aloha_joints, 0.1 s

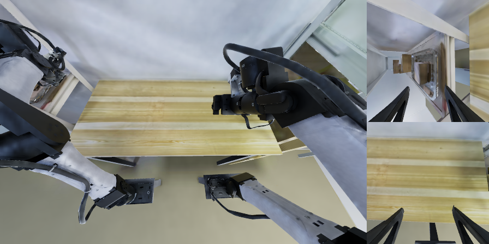R joints 13 68 71 -60 8 11, 293 -184 243, 56 0 -83, 0 -100 0, 91. L joints 30 120 111 -25 -24 60, 481 586 251, 45 74 -50, -4 -54 -84, 63. Camera 56 3 567, 47 -5 -88, -5 -100 3
[0.523, 2.100, 1.942, -0.438, -0.424, 1.051, 0.68, 0.228, 1.192, 1.237, -1.041, 0.132, 0.191, 0.99]

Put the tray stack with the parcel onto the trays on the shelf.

[0.511, 2.102, 1.966, -0.457, -0.437, 1.049, 0.70, 0.228, 1.192, 1.237, -1.041, 0.132, 0.191, 1.00]
